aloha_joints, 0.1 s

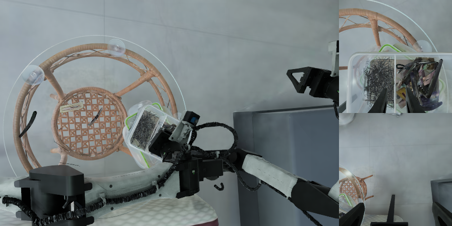R joints -13 77 99 -84 -6 -11, 274 -445 413, 47 0 -88, 0 -100 0, 94. L joints -86 138 129 -65 -25 -56, 109 -123 205, 44 -22 -87, -44 -90 0, 26. Camera 142 202 898, 3 -44 -90, 1 -90 44
[-1.502, 2.413, 2.256, -1.140, -0.440, -0.984, 0.28, -0.227, 1.345, 1.726, -1.474, -0.108, -0.199, 1.00]

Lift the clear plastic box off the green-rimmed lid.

[-1.510, 2.408, 2.208, -1.114, -0.442, -0.993, 0.28, -0.227, 1.345, 1.726, -1.474, -0.108, -0.199, 1.00]
